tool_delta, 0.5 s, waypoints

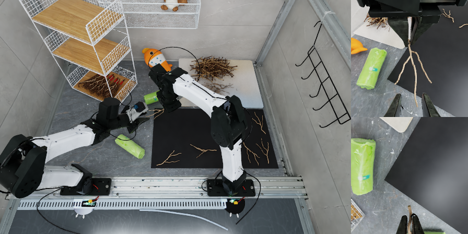R -17 758 502, -8 98 19, 54 21 -81, 5. L -112 756 448, 74 48 47, 44 18 -88, 26. Camera 891, 2 86 51, 100 -3 0

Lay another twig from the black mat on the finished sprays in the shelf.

R500500500500500500495 L508503502498502502501
